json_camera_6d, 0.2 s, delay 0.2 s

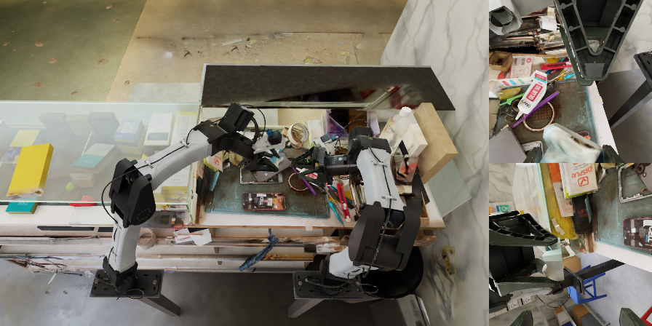R 163 18 827, -86 10 49, 45 59 67, 66. L 94 0 847, 83 41 37, -16 82 -55, 46. Camera 938, 1 -56 -83
{"right": {"position": [0.163, 0.018, 0.827], "rotation": [0.224, -0.802, 0.554, 0.449, 0.589, 0.672], "gripper": 0.066}, "left": {"position": [0.094, 0.000, 0.847], "rotation": [0.528, -0.402, -0.748, -0.162, 0.817, -0.553], "gripper": 0.046}}

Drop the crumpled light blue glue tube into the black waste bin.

{"right": {"position": [0.150, 0.009, 0.830], "rotation": [0.216, -0.796, 0.566, 0.411, 0.600, 0.687], "gripper": 0.067}, "left": {"position": [0.114, 0.007, 0.849], "rotation": [0.513, -0.406, -0.756, -0.201, 0.800, -0.565], "gripper": 0.018}}
